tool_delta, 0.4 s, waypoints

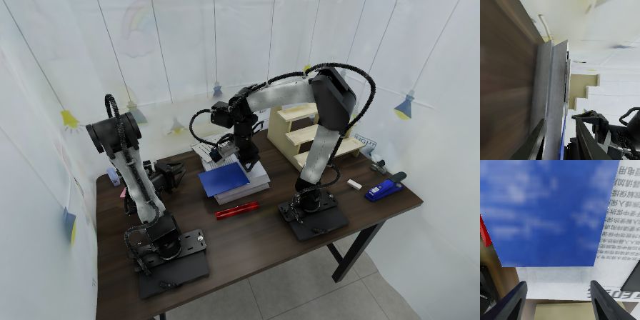R 7 577 601, 1 100 3, -42 -2 91, 69. L -215 605 607, 60 12 79, 6 -99 10, 33. Camera 678, -1 68 73, 100 1 0

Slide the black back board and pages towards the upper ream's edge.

R450622497502501491501 L500500500500500500499
